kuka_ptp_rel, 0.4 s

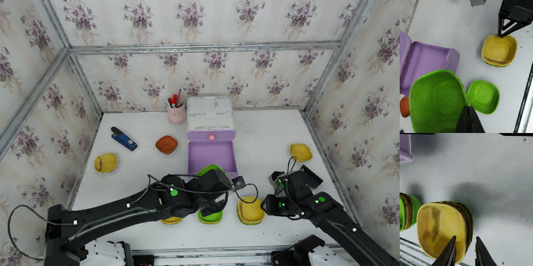R joints 22 47 32 -50 -10 27, 169 -202 89, 33 33 -89, 3 -94 -34, 26. L joints -70 77 76 -50 -17 11, 166 -10 227, 47 -43 -77, -88 -33 -35, 4. Camera -129 51 877, 64 -2 -77, -3 -100 0

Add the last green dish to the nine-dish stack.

R: PTP_REL {A1 -12.65, A2 4.01, A3 8.63, A4 -3.12, A5 -3.49, A6 -7.34}
R: GRIP(27.0)
L: PTP_REL {A1 -1.45, A2 6.08, A3 -1.38, A4 10.20, A5 6.60, A6 7.99}
L: GRIP(0.0)
